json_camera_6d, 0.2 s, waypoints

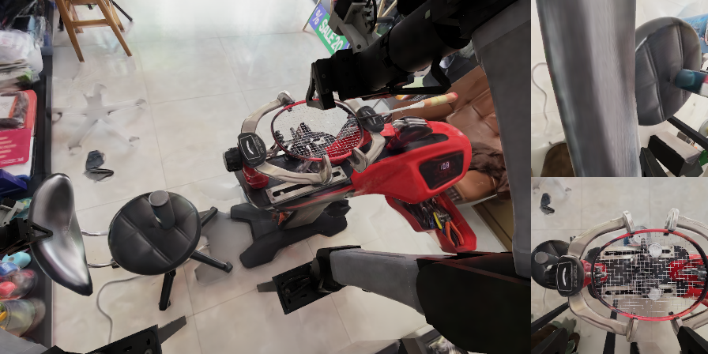R 120 -145 396, -30 2 95, 92 -25 29, 92. L -661 177 671, 22 22 95, 85 -52 -8, 32. Camera 1503, 17 -45 -88
{"right": {"position": [0.120, -0.145, 0.396], "rotation": [-0.242, -0.969, -0.055, 0.924, -0.247, 0.292], "gripper": 0.092}, "left": {"position": [-0.661, 0.177, 0.671], "rotation": [-0.478, -0.827, 0.297, 0.851, -0.520, -0.078], "gripper": 0.032}}

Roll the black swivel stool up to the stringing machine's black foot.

{"right": {"position": [0.120, -0.145, 0.396], "rotation": [-0.241, -0.969, -0.055, 0.924, -0.247, 0.292], "gripper": 0.092}, "left": {"position": [-0.635, 0.182, 0.673], "rotation": [-0.325, -0.875, 0.360, 0.911, -0.392, -0.130], "gripper": 0.020}}
